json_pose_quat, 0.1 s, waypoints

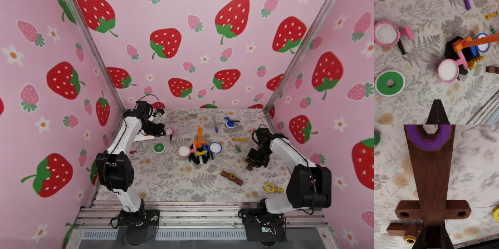R 241 -298 84, -3 11 -99, -59 -80 -8, 17. L 377 192 199, 21 -53 -82, -42 -81 41, 0. Camera -118 62 886, 63 0 -78, -1 -100 -1
{"right": {"position": [0.241, -0.298, 0.084], "rotation": [0.050, -0.949, 0.309, 0.030], "gripper": 0.017}, "left": {"position": [0.377, 0.192, 0.199], "rotation": [0.250, 0.938, -0.180, 0.160], "gripper": 0.000}}

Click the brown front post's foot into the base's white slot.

{"right": {"position": [0.248, -0.277, 0.097], "rotation": [0.057, -0.953, 0.292, -0.064], "gripper": 0.000}, "left": {"position": [0.395, 0.158, 0.191], "rotation": [0.327, 0.925, -0.151, 0.123]}}
